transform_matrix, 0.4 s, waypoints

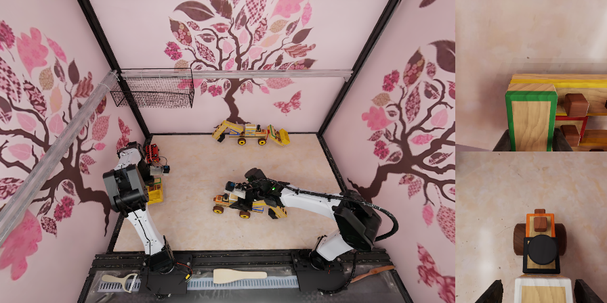R 230 30 111, 14 70 -70, 98 -19 0, 59. L 363 446 56, 1 -2 -100, -97 -25 0, 31. Camera -123 63 887, 63 -1 -77, -2 -100 0
right matrix: 0.130 0.982 0.137 0.230 0.688 -0.189 0.700 0.030 0.714 0.003 -0.701 0.111; gripper: 0.059
left matrix: 0.252 -0.968 0.009 0.363 -0.968 -0.252 -0.018 0.446 0.019 -0.004 -1.000 0.056; gripper: 0.031

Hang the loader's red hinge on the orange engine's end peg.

right matrix: 0.138 0.979 0.151 0.235 0.683 -0.204 0.701 0.037 0.717 0.006 -0.697 0.102; gripper: 0.060
left matrix: 0.252 -0.968 0.007 0.363 -0.968 -0.252 -0.018 0.446 0.020 -0.002 -1.000 0.056; gripper: 0.017
